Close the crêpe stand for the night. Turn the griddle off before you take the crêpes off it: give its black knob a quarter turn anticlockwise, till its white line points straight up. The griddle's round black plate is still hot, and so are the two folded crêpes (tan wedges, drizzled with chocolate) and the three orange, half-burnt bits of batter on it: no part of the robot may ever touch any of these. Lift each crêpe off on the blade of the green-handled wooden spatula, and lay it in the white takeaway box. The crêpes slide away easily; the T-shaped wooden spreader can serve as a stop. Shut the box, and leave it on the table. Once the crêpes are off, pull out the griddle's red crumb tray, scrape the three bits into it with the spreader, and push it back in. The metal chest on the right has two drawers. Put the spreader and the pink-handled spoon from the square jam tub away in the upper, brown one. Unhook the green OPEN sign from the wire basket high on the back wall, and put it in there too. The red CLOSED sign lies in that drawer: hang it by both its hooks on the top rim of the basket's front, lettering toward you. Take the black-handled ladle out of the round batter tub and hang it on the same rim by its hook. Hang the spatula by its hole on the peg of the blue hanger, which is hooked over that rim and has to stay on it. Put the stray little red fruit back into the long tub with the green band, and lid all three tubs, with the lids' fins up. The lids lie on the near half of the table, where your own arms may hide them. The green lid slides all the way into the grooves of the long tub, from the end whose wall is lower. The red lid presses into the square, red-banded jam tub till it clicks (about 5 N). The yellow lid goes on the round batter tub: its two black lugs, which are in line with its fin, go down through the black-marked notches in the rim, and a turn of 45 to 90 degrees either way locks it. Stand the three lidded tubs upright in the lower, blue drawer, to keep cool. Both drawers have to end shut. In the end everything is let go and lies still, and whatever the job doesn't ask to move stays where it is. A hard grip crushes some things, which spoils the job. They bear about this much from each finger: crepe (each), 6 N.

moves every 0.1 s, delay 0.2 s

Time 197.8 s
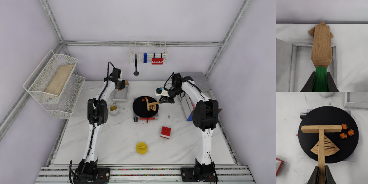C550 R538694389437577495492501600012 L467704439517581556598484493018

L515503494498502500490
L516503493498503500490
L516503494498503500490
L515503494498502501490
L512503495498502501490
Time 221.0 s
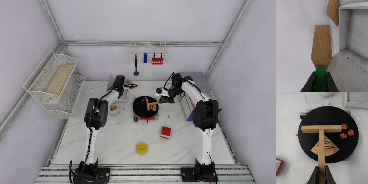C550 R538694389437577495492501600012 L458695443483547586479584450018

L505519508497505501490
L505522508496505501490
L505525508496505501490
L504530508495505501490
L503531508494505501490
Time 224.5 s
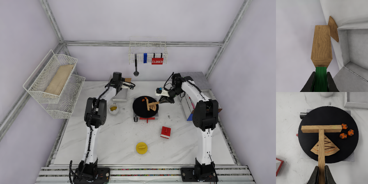C550 R538694389437577495492501600012 L465697447510556583470581449018

L510509493494506498490
L510509492494506498490
L509509493495505499490
L508510494496504499490
L506508495497503499490
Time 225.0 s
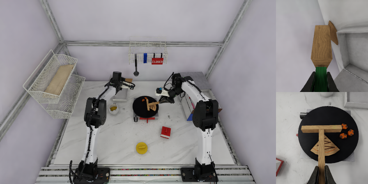C550 R538694389437577495492501600012 L466697446514558581469580448018

L505507496497503499490
L504505498498502500490
L503502499
L501499501
L500498502
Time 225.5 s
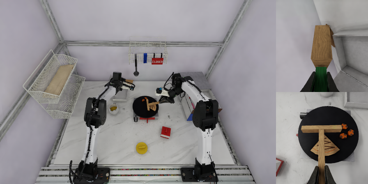C550 R538694389437577495492501600012 L467698445515559579468579447018

L501498503
L501500502
L500504501
L500506500
L500506501
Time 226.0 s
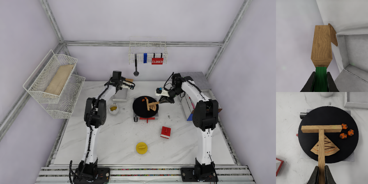C550 R538694389437577495492501600012 L467696445515559579468579447018

L500506501
L500506501
L501506501
L501506501
L501505501
L501505501
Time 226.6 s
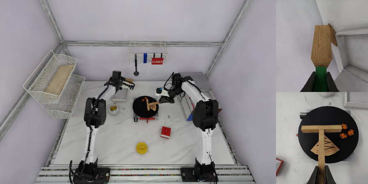C550 R538694389437577495492501600012 L467696445516559579468579447018

L501503500
L500501500
hold
hold
L501495499
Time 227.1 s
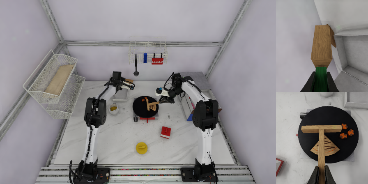C550 R538694389437577495492501600012 L467697445516560579468578447018

L501491499
L502486498500499500490
L502482497500498500490
L500483498501497500490
L496485498501495501490
L494487499502494501490
L493487500503493501490
L493486501503493501490
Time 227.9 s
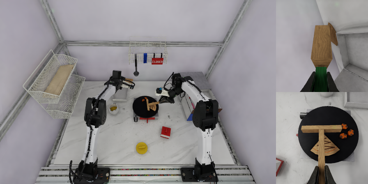C550 R538694389437577495492501600012 L466696446514560579468578446018

L493487501504493501490
L494487502504493501490
L494487502505493500490
L494488503505493500490
L494489503505493500490
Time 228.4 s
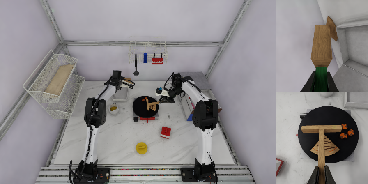C550 R538694389437577495492501600012 L463695446508559580469578445018

L494491502505493501490
L494493502505493501490
L494494502505493501490
L494497501504493501490
L494499501503493501490
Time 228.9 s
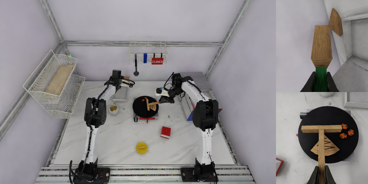C550 R538694389437577495492501600012 L461693448503556583470580448018

L494501501503493501490
L495503501503493501490
L495505501503493501490
L495508501502493501490
L495511500502493501490
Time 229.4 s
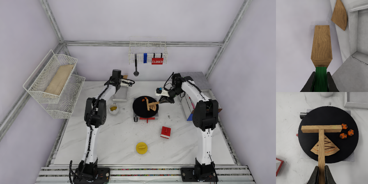C550 R538694389437577495492501600012 L459691450497552585472581449018

L497514500501494501490
L499515499501494500490
L501515499501495500490
L502515498500496500490
L502515498500496499490
